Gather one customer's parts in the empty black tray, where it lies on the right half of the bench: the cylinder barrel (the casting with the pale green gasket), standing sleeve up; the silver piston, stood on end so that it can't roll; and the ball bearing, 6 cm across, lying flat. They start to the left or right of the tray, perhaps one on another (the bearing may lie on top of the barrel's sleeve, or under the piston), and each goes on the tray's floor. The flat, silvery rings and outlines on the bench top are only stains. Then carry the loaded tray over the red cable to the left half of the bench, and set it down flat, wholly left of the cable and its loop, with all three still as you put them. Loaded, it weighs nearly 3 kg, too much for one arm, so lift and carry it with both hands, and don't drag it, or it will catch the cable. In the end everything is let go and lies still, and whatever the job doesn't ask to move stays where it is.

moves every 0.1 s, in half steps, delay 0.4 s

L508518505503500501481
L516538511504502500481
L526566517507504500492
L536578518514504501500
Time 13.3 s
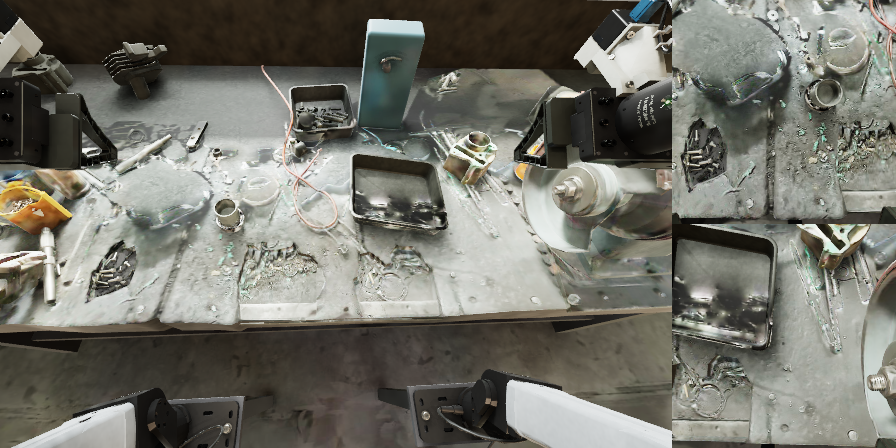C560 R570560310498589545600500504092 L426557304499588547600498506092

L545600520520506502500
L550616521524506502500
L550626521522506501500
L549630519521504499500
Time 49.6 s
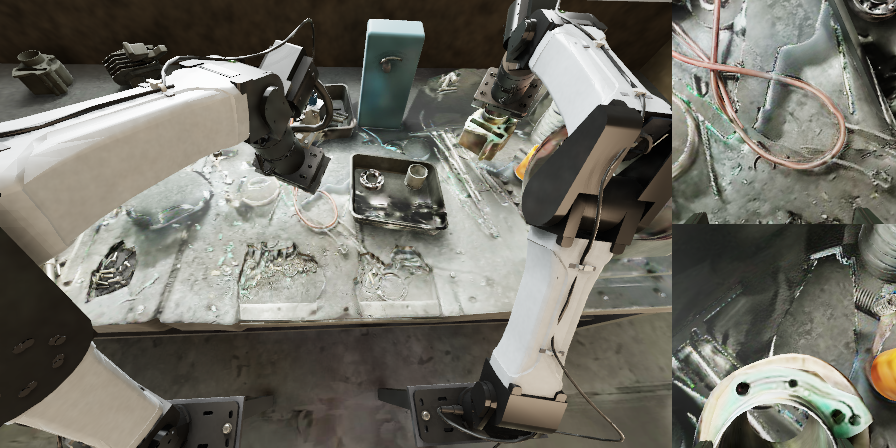C560 R595597381538581544583491444055 L486601333516593534591499459067

R498486501
R498506501
R498520501
R499524503
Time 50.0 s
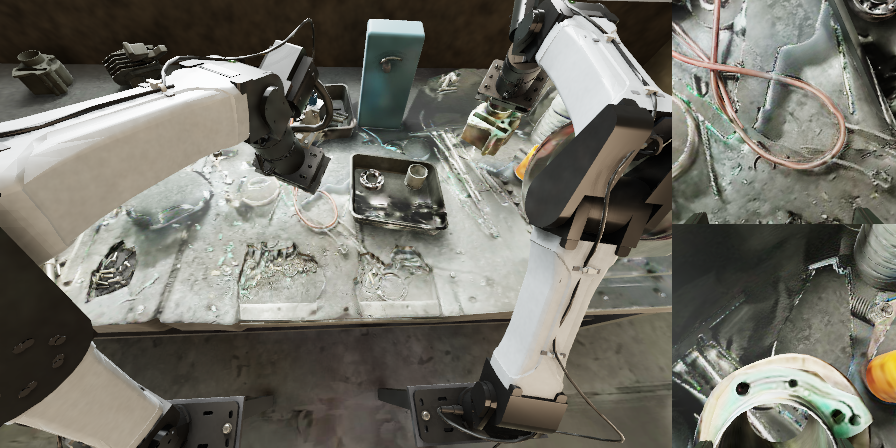C560 R595590381539578549583494444055 L486601333516593534591499459067

R498524501
R498522501
R498522501
R498522501
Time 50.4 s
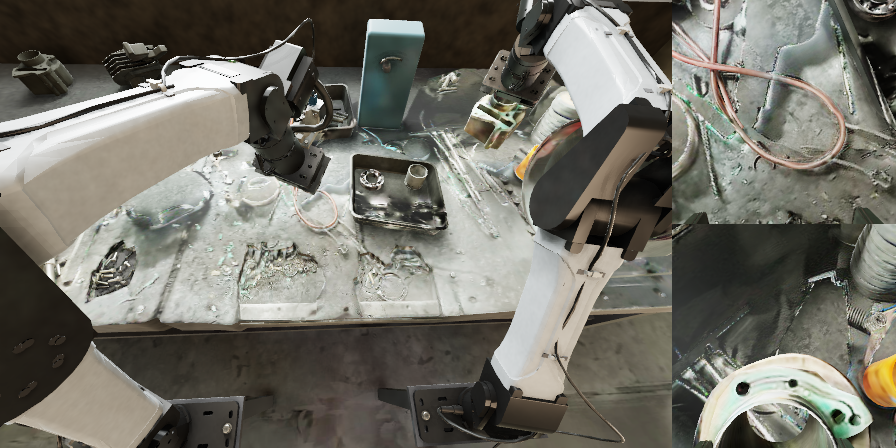C560 R595588381539577550583495444055 L486601333516593534591499459067

R498522501
R498522501
R500522500
R500522500
R500520500
R484522489
R466522478
R440518454494498501490
R419490432
R415448429507484500490
R424414440519470500490
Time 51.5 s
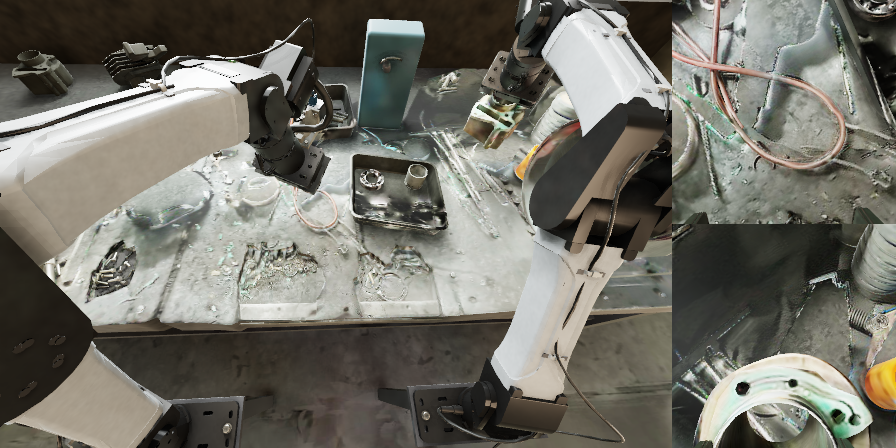C560 R594592382539578549583494444055 L486601333516593534591499459067

R448406449521458499490
R461422451515448498490
R469452453504442495490
R466478455498436497490
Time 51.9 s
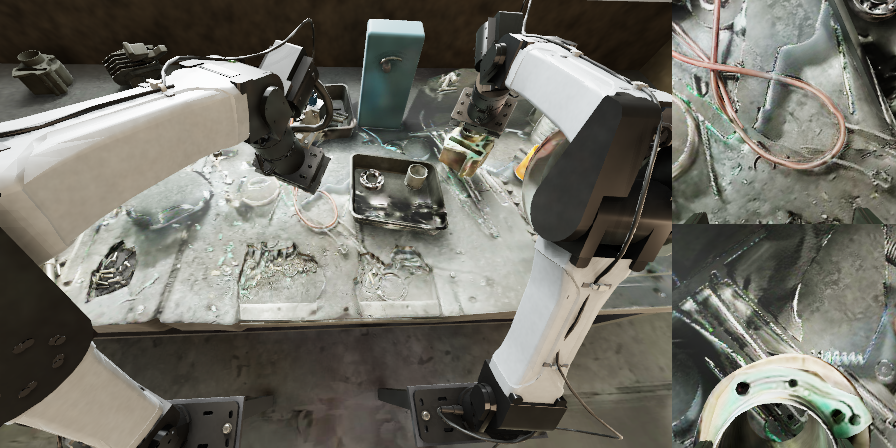C560 R579601372532582547587493452055 L486601333516593534591499459067

R460492461497432499490
R453488465499428503490
R446476469503424505490
R442464470507422508490
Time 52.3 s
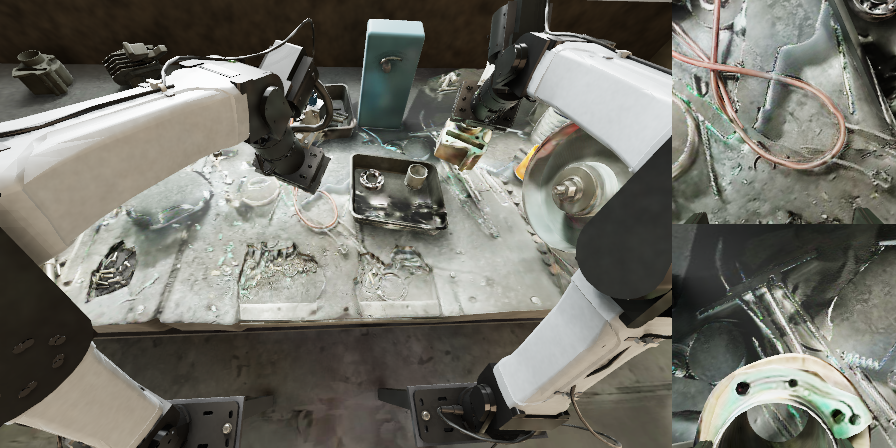C560 R574593367520579558597494475055 L486601333516593534591499459067

R439460469510422508490
R439464464508420509490
R435470462504418511490
R432474461503418512490
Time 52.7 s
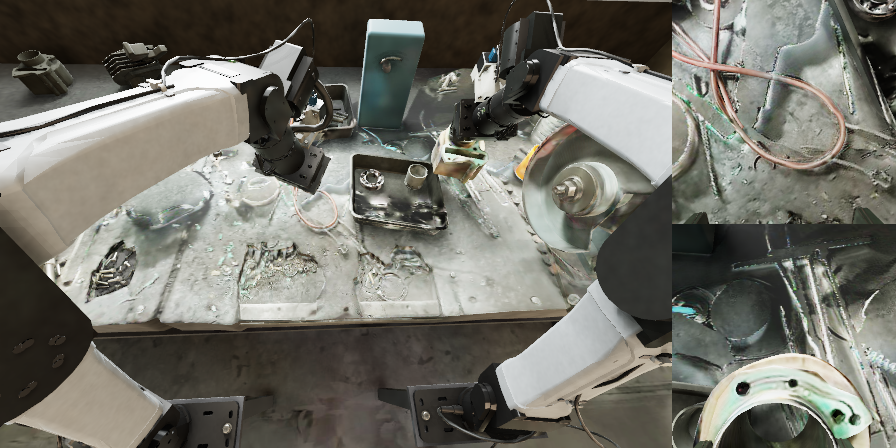C560 R570596363503582558600493505055 L486601333516593534591499459067

R431470467507418515490
R428458478511416519490
R426452486514416520490
R426454489513416522490
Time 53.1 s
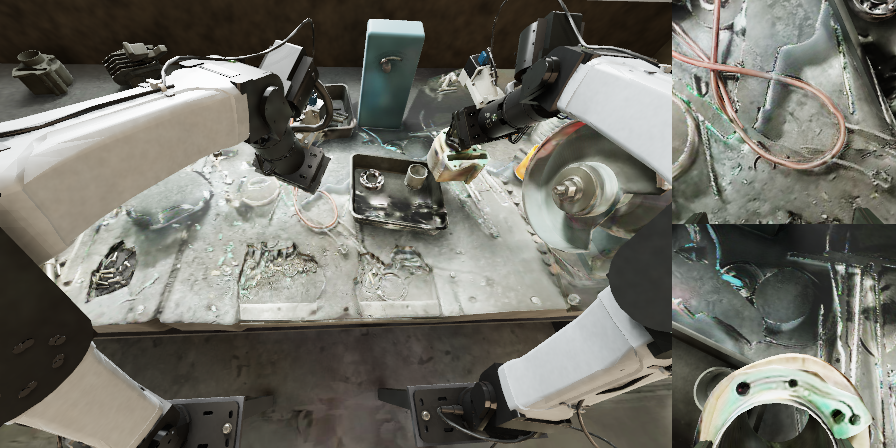C560 R565597357486585551593493536055 L486601333516593534591499459067

R421470489511416526490
R417486482505416527490
R416496476499416529490
R415494474500418531490
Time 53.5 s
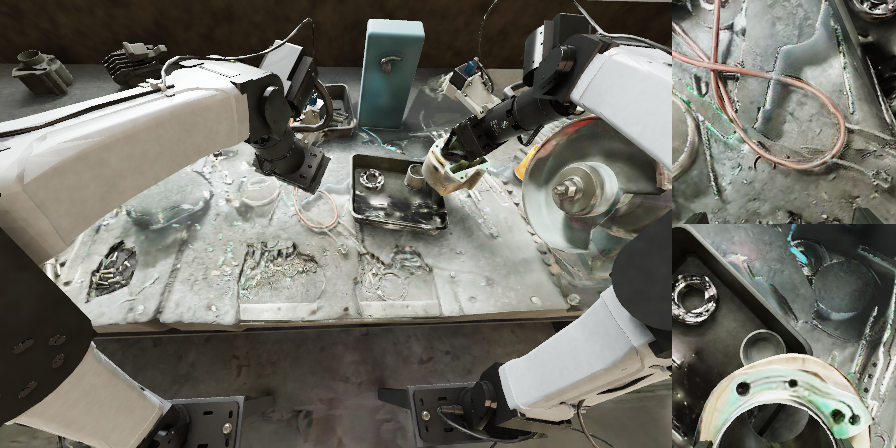C560 R560593352472586543576492565055 L486601333516593534591499459067

R413488475502420534490
R405482473503422536490
R401482471501430537490
R402486468498438539490
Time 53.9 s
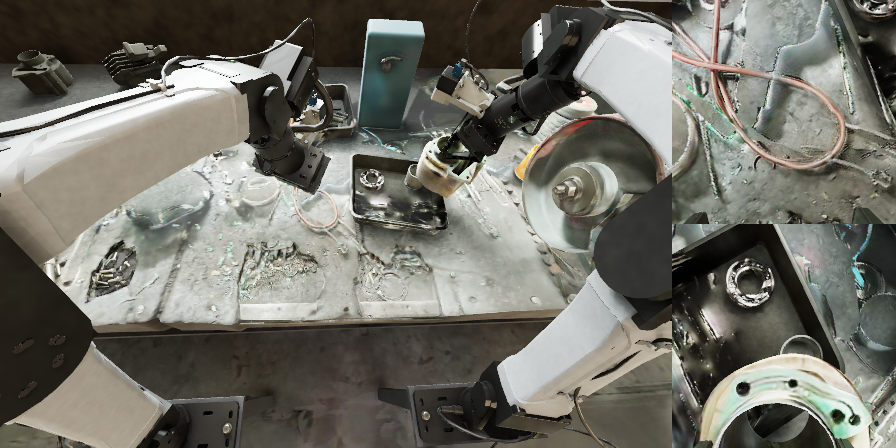C560 R555594347462589526549496587055 L486601333516593534591499459067

R410488470494450541490
R417490471491460540490
R431492479491474540490
R439492483489486539490
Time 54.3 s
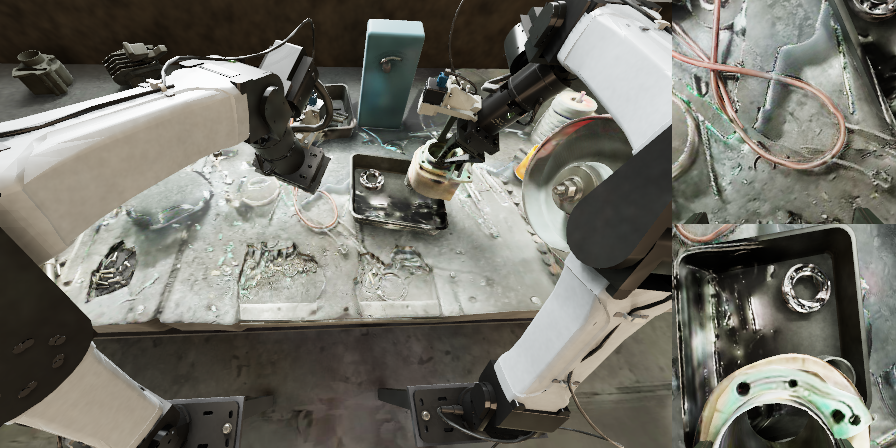C560 R548593344457590511517496598055 L486601333516593534591499459067

R444492485487492540490
R447492485484494540490
R447492485484496540490
R447492485484496540490
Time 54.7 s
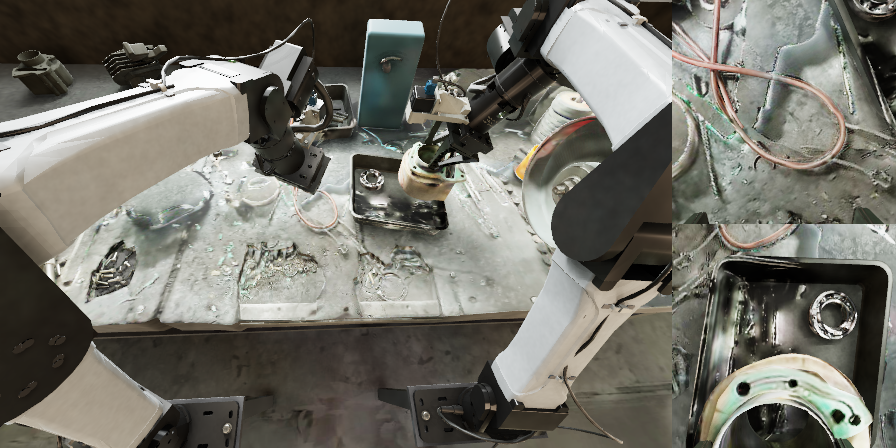C560 R544593342456590506502495600055 L486601333516593534591499459067

R448490487489498539490
R451482492492500537490
R456476496496500533490
R458478497497502530490
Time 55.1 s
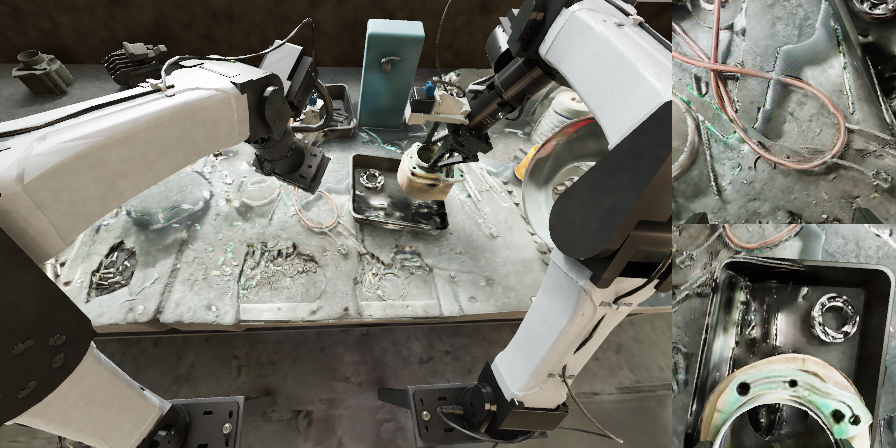C560 R544594341455589503500497600055 L486601333516593534591499459067

R464480498498502527490
R471482501500502523490
R475484501500502519490
R479488501500502516490
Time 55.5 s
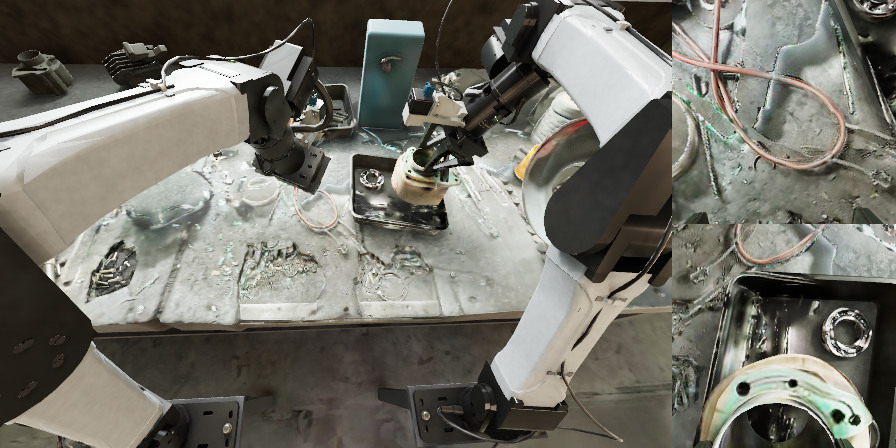C560 R541594340450586499499500600055 L486601333516593534591499459067

R484490500500502512490
R487494498499500510490
R493496497499500505490
R496498498
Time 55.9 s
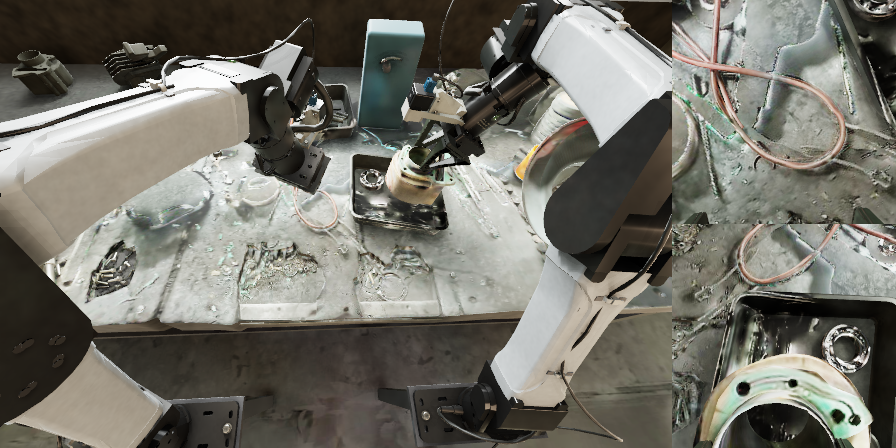C560 R539592340444583500500500600055 L486601333516593534591499459067

R499500498
hold
hold
R495528496
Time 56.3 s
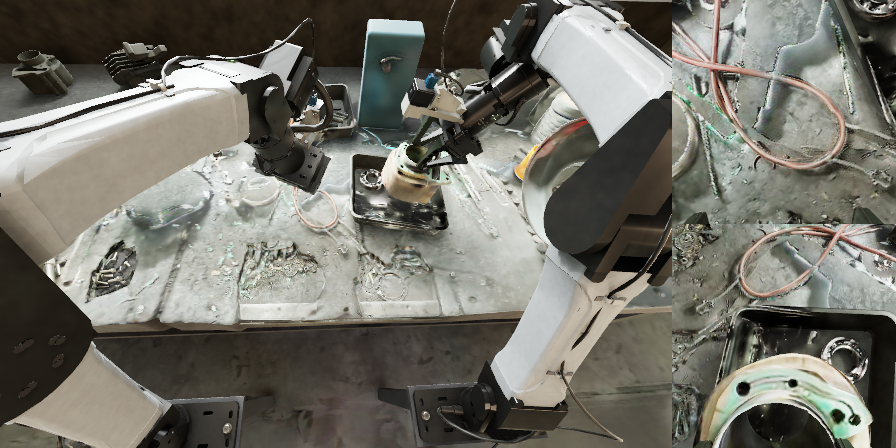C560 R538591340441581500500500600055 L486601333516593534591499459067

R491556493498502501490
R493576488
R496566481495502499490
R500532484
R499522491
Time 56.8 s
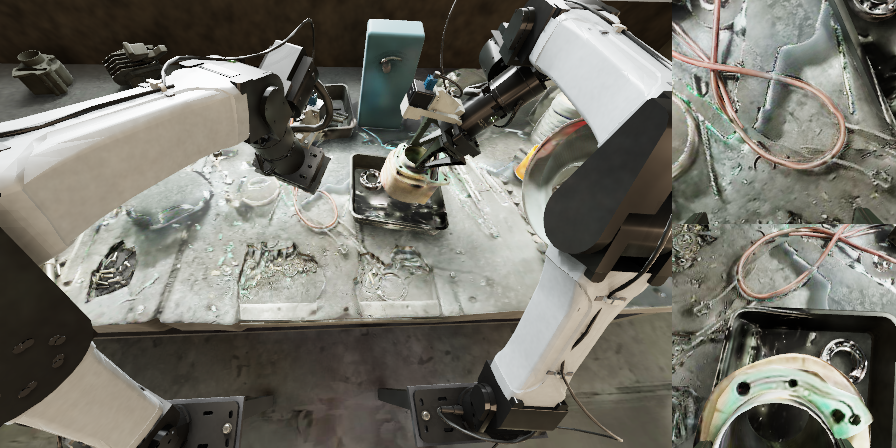C560 R537596342440580501500499600055 L486601333516593534591499459067

R501520497
R500516496
R501514490
R501516490
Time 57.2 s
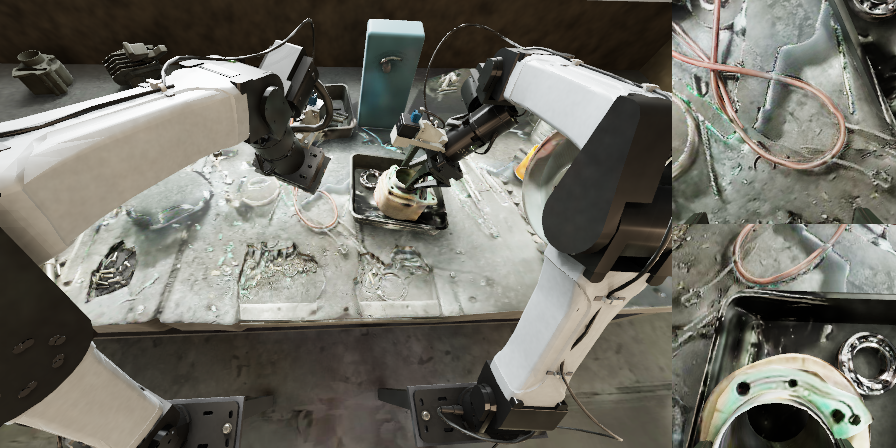C560 R536607340441580498500502600055 L486601333516593534591499459067

R500510493
R497506495500502493490
R491506493499502487490
R489510493499502482490
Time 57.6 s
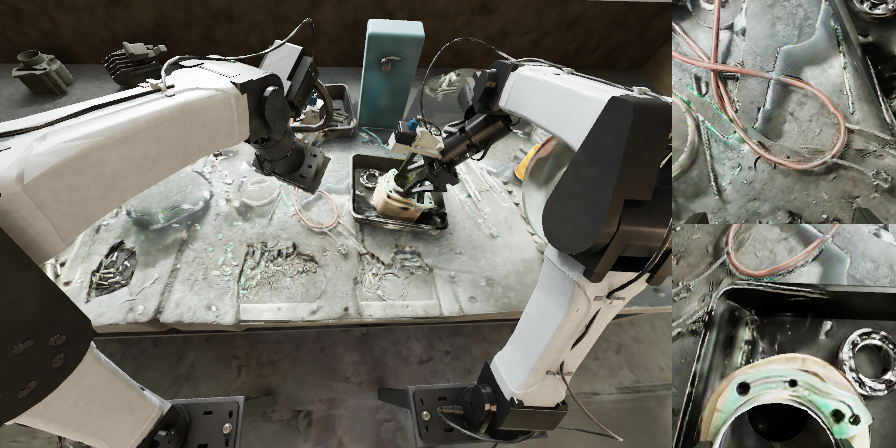C560 R536611340441580499500501600055 L486601333516593534591499459067

R488510491499500479490
R495506491499500482490
R497508490500500481490
R498508492501502478490
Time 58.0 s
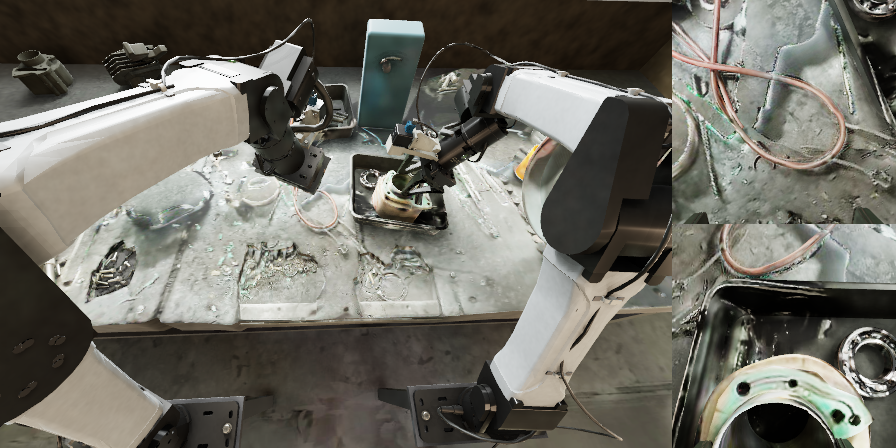C560 R535613341443582499501501600055 L486601333516593534591499459067

R499508491500502481490
R504506491500502484490
R508504490501502486490
R511504491502500487490
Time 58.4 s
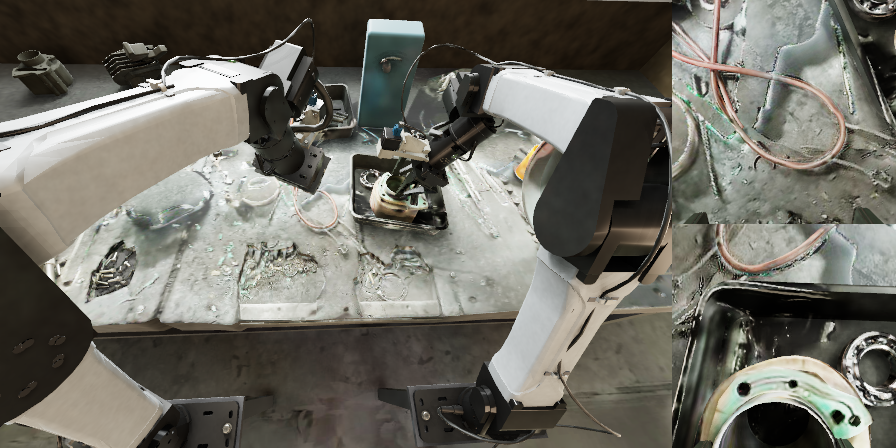C560 R533614341448585499500501600055 L486601333516593534591499459067

R513504490502500487490
R513504490502500487490
R512504493500500488490
R512504493500500488490
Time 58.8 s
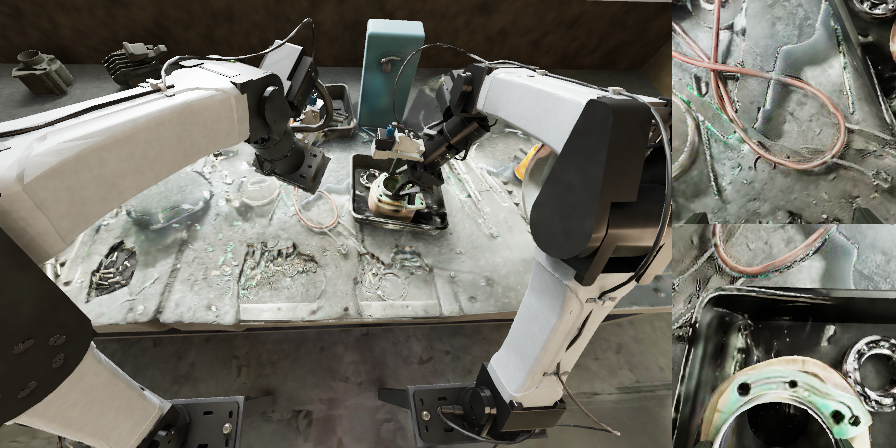C560 R532614341449586499501502600055 L486601333516593534591499459067

R514504496499500491490
R514504496499500491490
R514504501500500493490
R513504502500500493490
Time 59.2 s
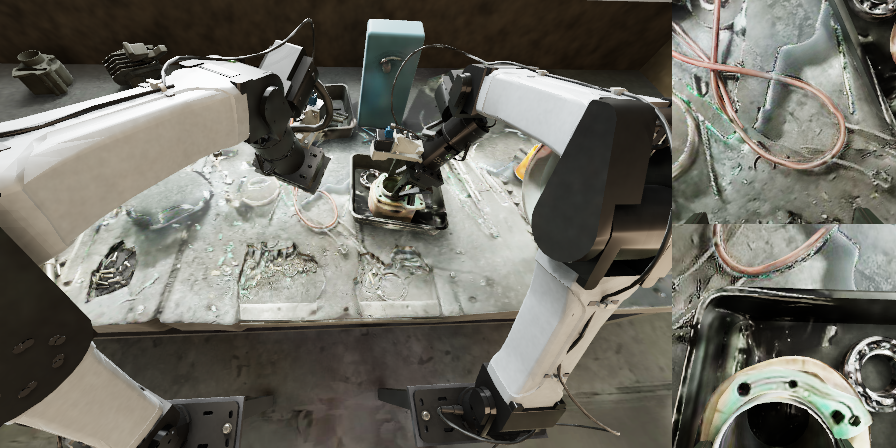C560 R531614340451587500501501600055 L486601333516593534591499459067

R513504502500502493490
R512504500
R510504501
R508504502
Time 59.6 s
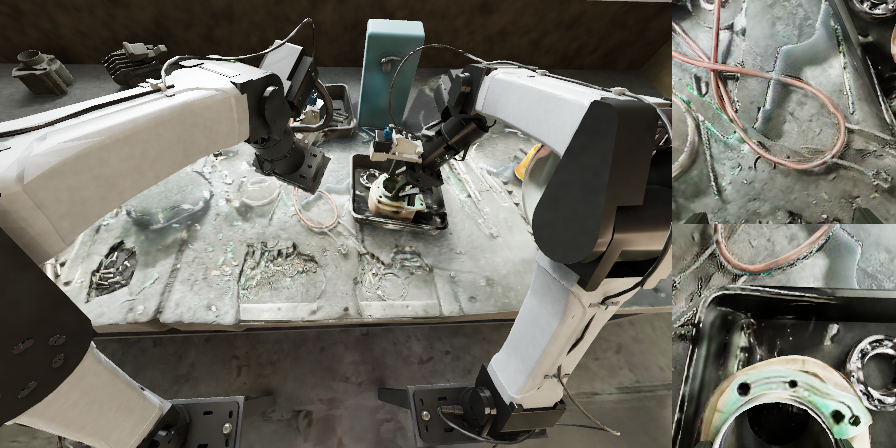C560 R532614340452587500501501600055 L486601333516593534591499459067

R505504501
R505504501
R503504501
hold
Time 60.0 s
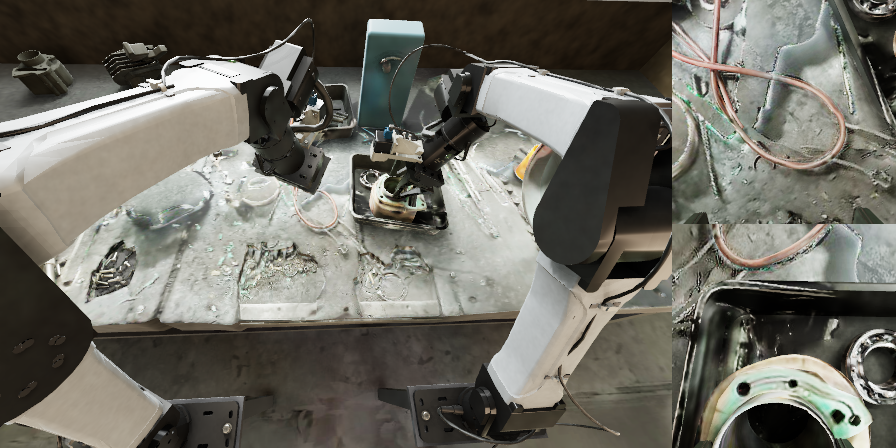C560 R532614340453588500501501600055 L486601333516593534591499459067

hold
hold
hold
R502502499500498500518 L500500500500500500466
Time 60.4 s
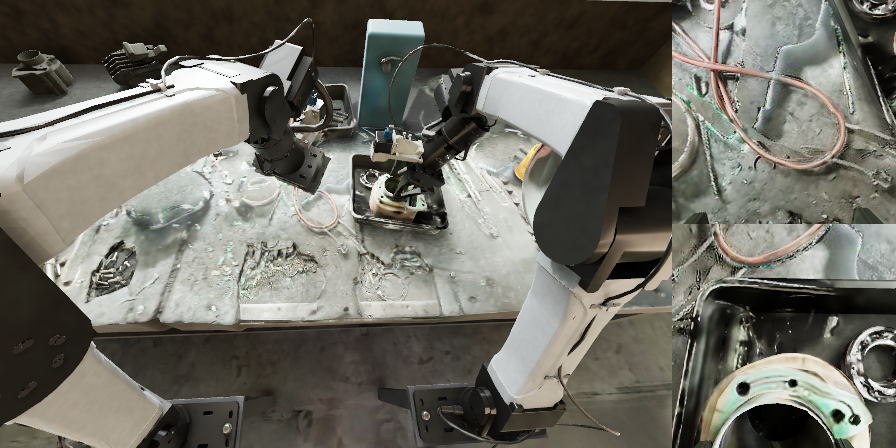C560 R533614340454589500501501600055 L486601333516593534591499459067

R502502499498498501518 L500500500500500500466
R500502500498498501516 L500500500500500500485
R497520499494500501500
R498532497489502502500
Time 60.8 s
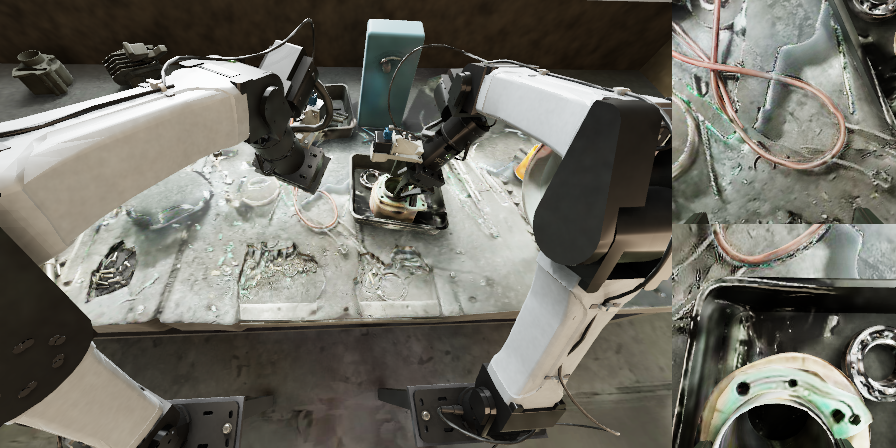C560 R533614340454589500501501600056 L486601333516593534591499459049

R498532497489502502500
R498532497489502502500
R498526497492502502500
R504496495494502501500
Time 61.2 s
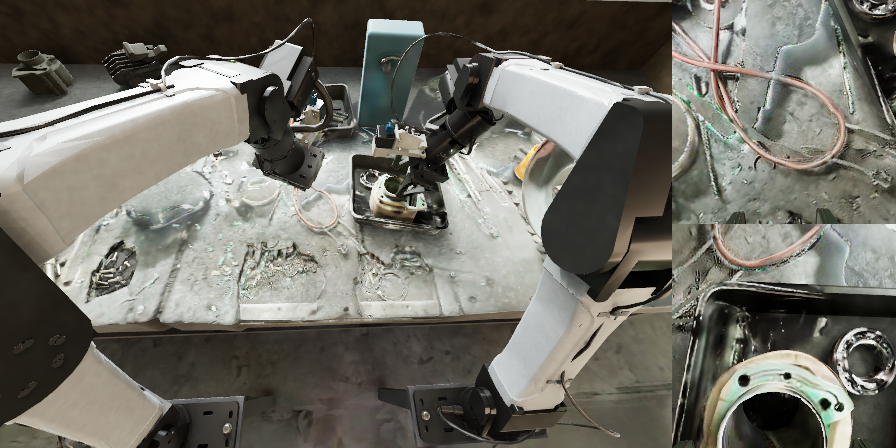C560 R533610340454589504500496600072 L486601333516593534591499459034

R510470494
R520438502
R526414512
R534430514507510500500 L518506506499496498500
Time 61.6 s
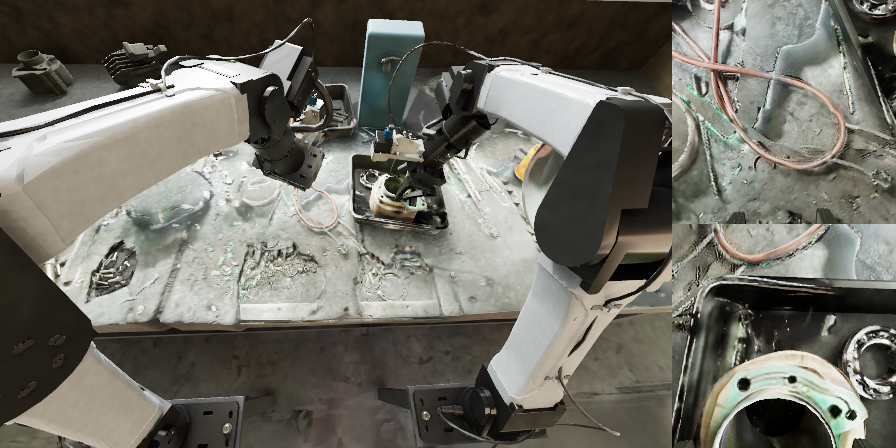C560 R533613339455589500500500600072 L486601333516593534591499459034

R538458512507520500500 L535510512498492497500
R537480503503532498500 L556518523496480493500
R534482498501540497500 L571526529494472490500
R531484493499552498500 L581532533492460486500
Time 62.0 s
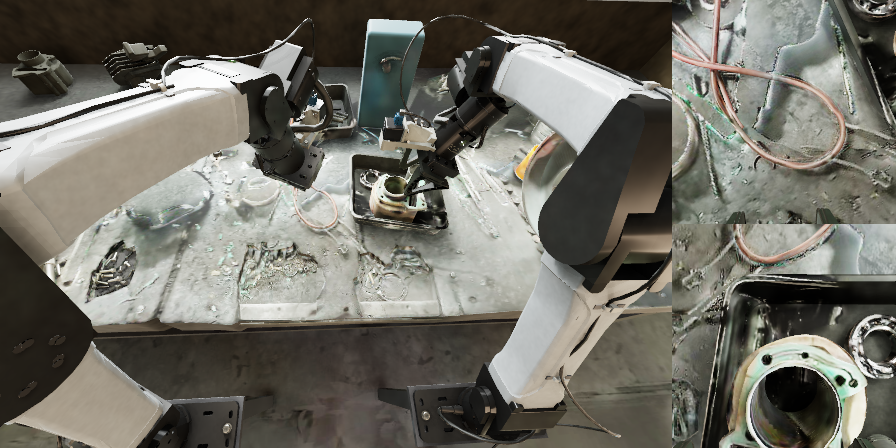C560 R537604339454589498503503600072 L486601333516593534591499459034

R534488494498560497500 L581534538491452485500
R534492491495570496500 L577532535491450485500
R536494490492576495500 L571530532493452485500
R538496489489580497500 L560526527496462489500
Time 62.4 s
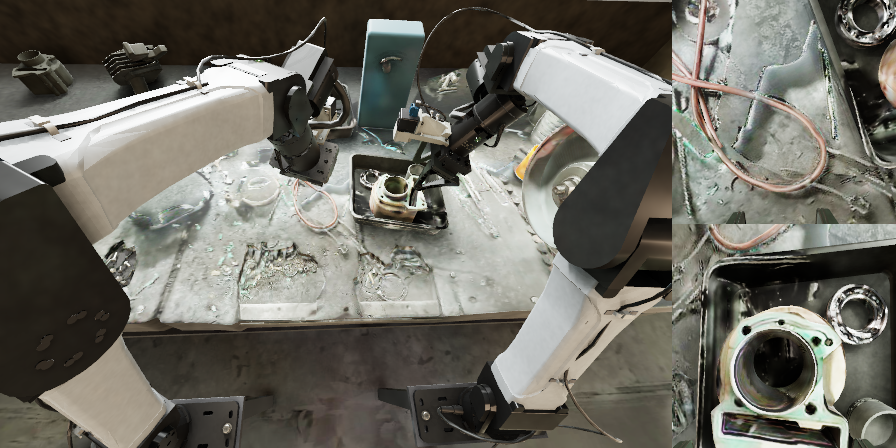C560 R542604340455589506520503598072 L495603338517593534595494469034

R539496491489582497500 L551522523497470490500
R540498492489584497500 L534518514497480495500
R541500491490584499500 L520514506497488499500
R544500492490584499500 L510512501498494501500
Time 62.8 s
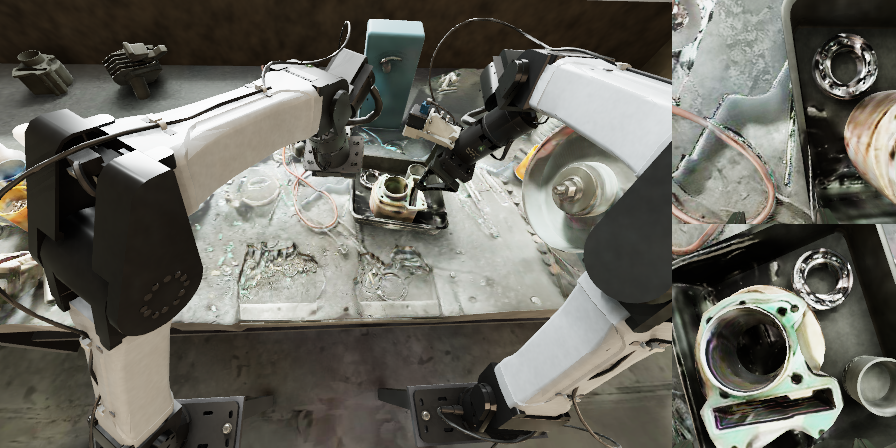C560 R547605340460590519551504586072 L507607343517592534599486491034

R544500492490584499500 L510510501
R545498494493584500500 L512510500
R547498493494582501500 L512510500
R547498493496576500500 L509510499
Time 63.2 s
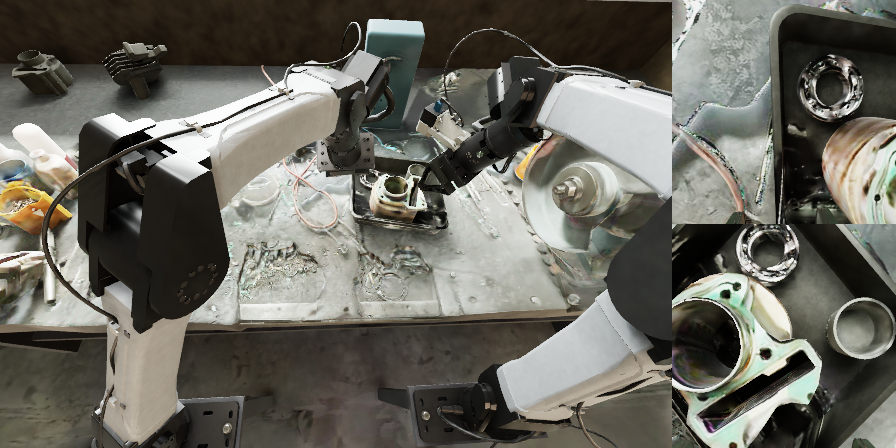C560 R553608339470591527580509560072 L510608345517592534599483499034

R547498493496570500500 L503508498
R543496493499558498500 L500504500
R541494494501548497500
R530490496502532496500
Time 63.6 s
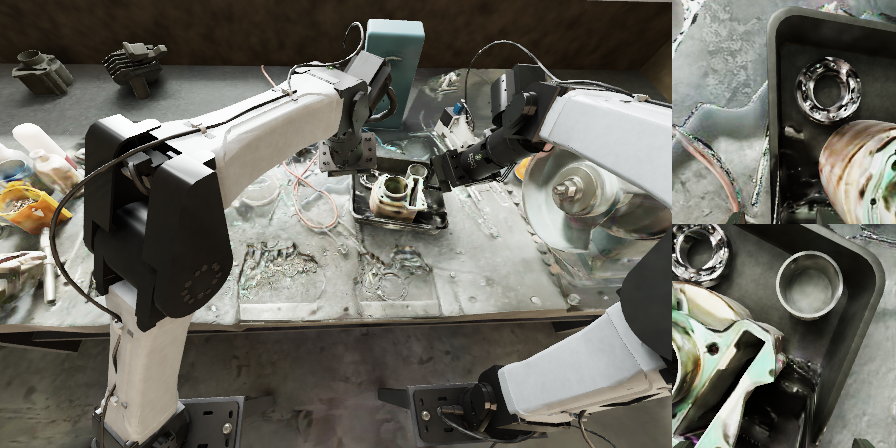C560 R558610339480593531596512526072 L511609345516592534599483499034

R521486497505520497500
R515486498507512496500
R512484497507508496500
R512484497506506494500
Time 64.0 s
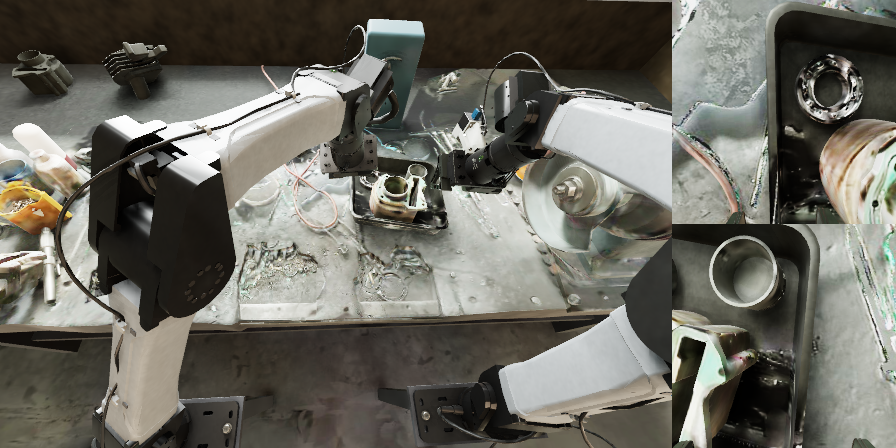C560 R563612338487594532599513502072 L511609345516593534599484499034

R512482497506506494500
R509486499504504495500
R506492499
hold
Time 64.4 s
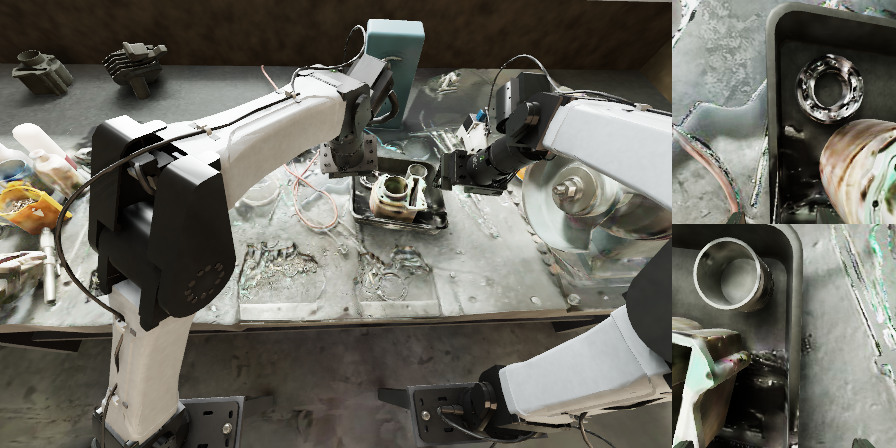C560 R564612338487594532599514499072 L511609345516593534599484499034

hold
hold
hold
hold
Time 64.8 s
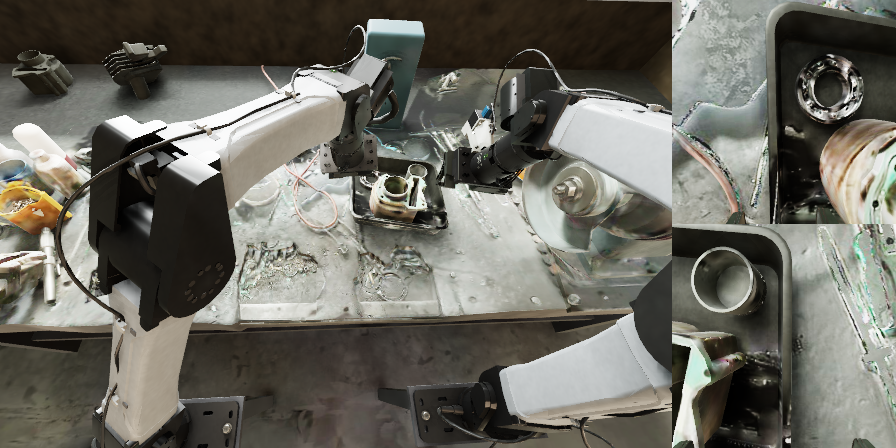C560 R565610338490593535599512497072 L511610345516593534599484499034

R496524505501498502460 L499524505499498498495
R493548509500498500460 L499548510499498498495
R492566507498498501479 L498570508493498497500
R491574505494498501500 L491586496488498500500
R489578502489498502500 L492582491486498499500
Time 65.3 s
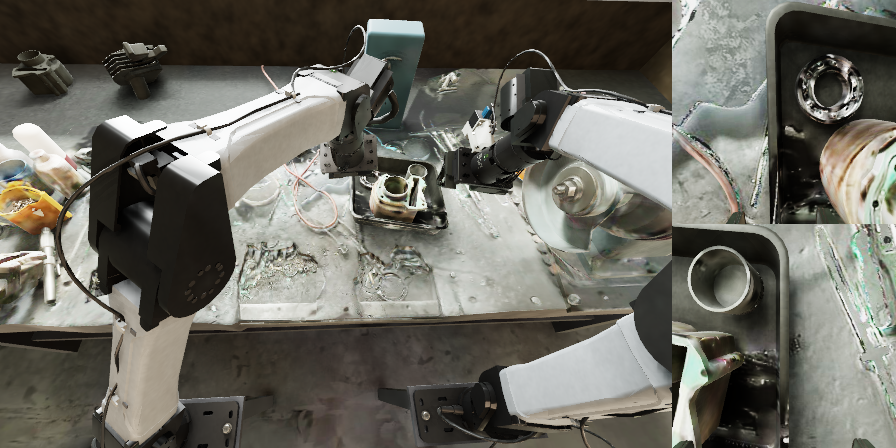C560 R565610338490593536599511497051 L511609346516592535599483499032

R490570499489498502500 L489566490487498498500
R490560499491498501500 L489552493491498496500
R490552499492496502500 L487544494491498496500
R490548499491496501500 L486542492489498497500
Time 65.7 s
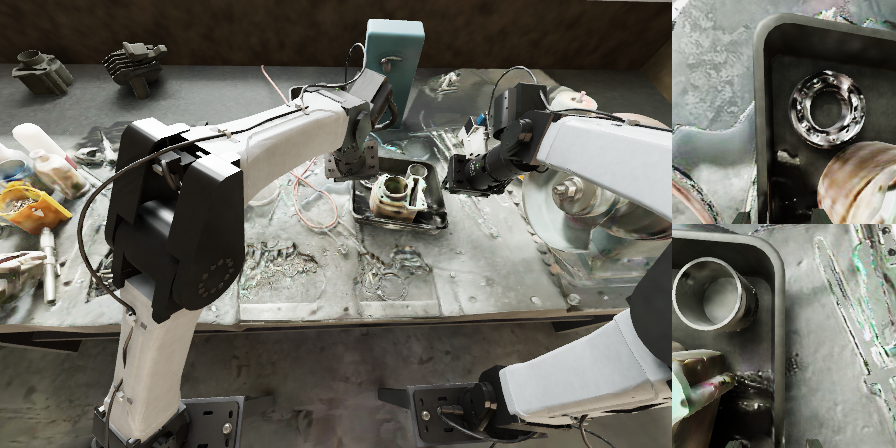C560 R565617340491592538599511498030 L513618348517592536598482499029

R489546497491496501500 L486542492489498497500
R490544499494496501500 L486542492490498499500
R489544497494496501500 L485540490490498499500
R488546496491496501500 L483540491490498499500
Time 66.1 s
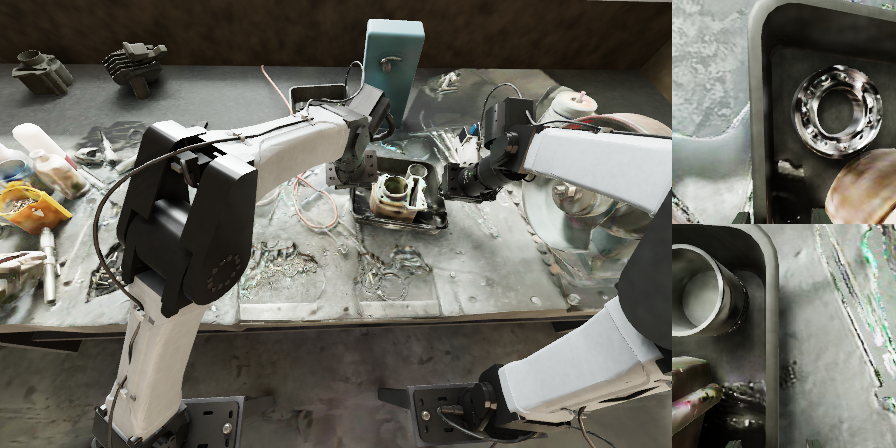C560 R565622341491592538599511497030 L514623349519592536598480499029

R488540496491496501500 L483536491492498498500
R488534496491496501500 L483530491492498498500
R488528496492496502500 L484526489491498501500
R488528496494496501500 L484522489491498501500
